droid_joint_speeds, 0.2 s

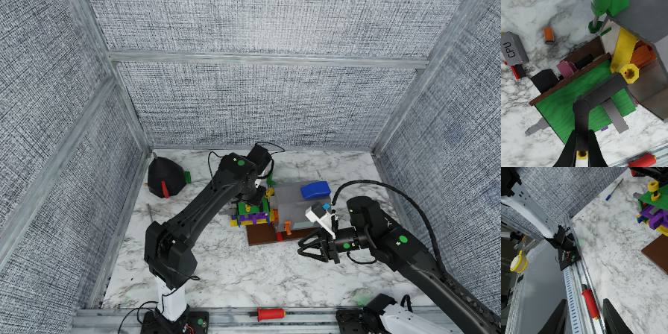R joints 30 56 51 -40 -52 2, 149 -64 253, -1 90 -44, 77 -28 -58, 35. L joints -35 106 108 -76 -2 -10, 327 76 207, 23 -13 -96, -43 -90 1, 11. Camera -92 98 900, 63 -3 -78, -1 -100 3

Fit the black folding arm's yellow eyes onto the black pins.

[0.00, 0.00, 0.00, 0.00, 0.00, 0.00, 0.62, 0.00, -0.01, -0.04, 0.03, 0.00, 0.00, 1.00]
